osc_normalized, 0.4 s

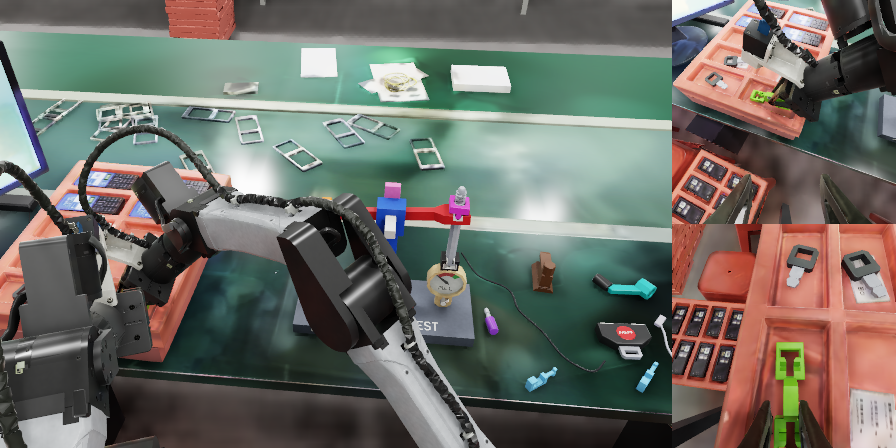R 297 328 90, -6 71 -70, 100 7 -1, 21. L 156 257 218, 74 27 -61, 35 -94 0, 50. Camera -262 -45 730, 76 8 -64, 10 -99 0

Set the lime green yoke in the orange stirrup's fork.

[0.002, 0.011, -0.003, 0.000, 0.000, 0.000, 0.56, 0.000, 0.000, 0.000, 0.000, 0.000, 0.000, -0.08]
